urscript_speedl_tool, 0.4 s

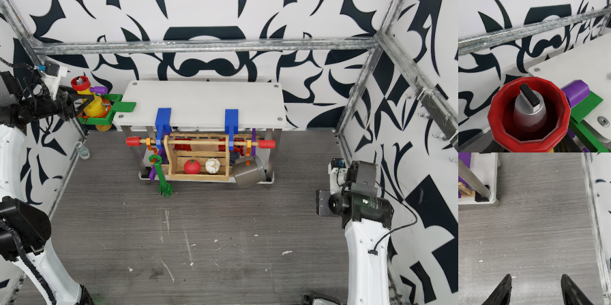R 271 672 376, 2 83 56, 100 1 -6, 53. L -416 496 624, 61 27 75, 77 0 -63, 40. Camera 889, 0 77 63, 100 1 0

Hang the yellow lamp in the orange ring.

speedl(in_tool([0.000, 0.000, 0.000, 0.00, 0.00, 0.00]), a=5) # right
rq_move(109) # right
speedl(in_tool([-0.001, -0.001, -0.001, 0.00, 0.00, 0.00]), a=5) # left
rq_move(255) # left
